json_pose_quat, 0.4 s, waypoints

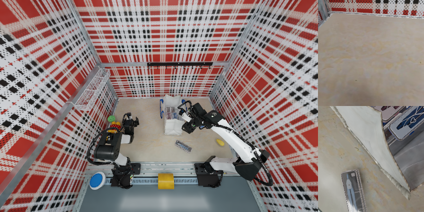R 229 -129 251, 29 32 -90, 72 -69 -1, 64. L 388 321 108, 93 19 -32, 19 -98 -3, 91. Camera -122 58 895, 64 0 -77, 0 -100 -1
{"right": {"position": [0.229, -0.129, 0.251], "rotation": [0.091, -0.897, -0.384, -0.202], "gripper": 0.064}, "left": {"position": [0.388, 0.321, 0.108], "rotation": [0.070, -0.810, -0.069, -0.578], "gripper": 0.091}}

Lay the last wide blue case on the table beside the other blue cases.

{"right": {"position": [0.312, -0.109, 0.293], "rotation": [0.064, -0.947, -0.228, -0.217], "gripper": 0.058}, "left": {"rotation": [0.070, -0.810, -0.069, -0.579]}}
